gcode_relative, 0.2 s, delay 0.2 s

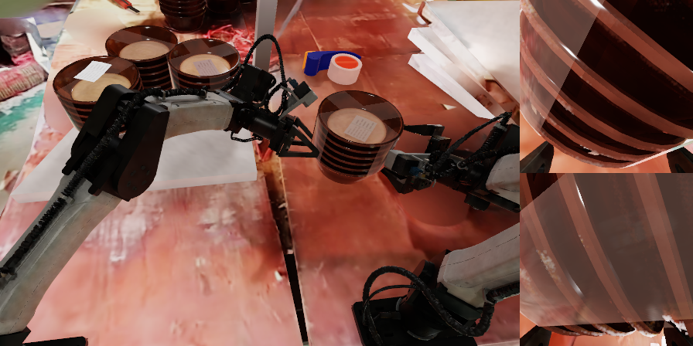R 302 -360 113, 81 51 -30, 46 -21 87, 91. L 344 -208 84, -47 -86 -19, -79 31 53, 92. Camera -88 -3 554, 61 -13 -78, -13 -99 7

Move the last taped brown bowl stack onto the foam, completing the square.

T1 G91 G1 X1.6 Y6.2 Z-2.2 A-0.1 B0.2 C0.7 S91.2
T2 G91 G1 X0.7 Y12.5 Z0.2 A0.7 B0.6 C1.3 S92.2
